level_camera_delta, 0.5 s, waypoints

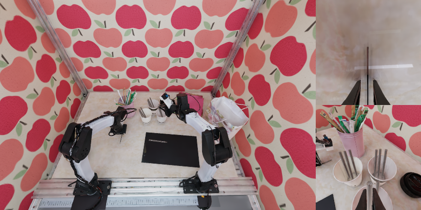R 30 711 557, -74 45 50, 56 1 83, 7. L -247 871 440, 0 99 11, 100 0 -4, 18. Camera 890, 1 78 63, 100 -1 0

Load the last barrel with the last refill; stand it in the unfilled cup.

R500544501501499501493 L500507500499499501482
